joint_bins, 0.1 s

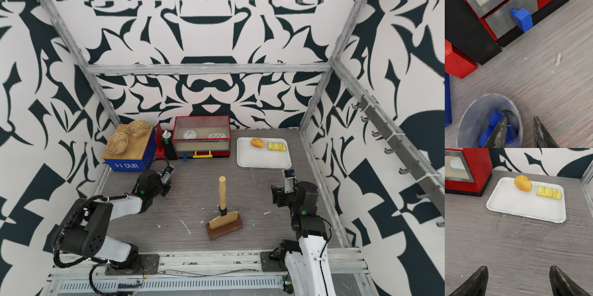R joints -9 32 29 -29 -14 -10, 248 -299 169, 84 12 -54, 15 -99 2, 69. L joints -12 86 27 22 2 25, 362 218 47, 76 -21 -61, -48 -82 -31, 29. Camera -120 -47 884, 63 -1 -78, -2 -100 0

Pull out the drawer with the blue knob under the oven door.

128 128 128 128 128 128 194 128 118 129 117 128 128 85
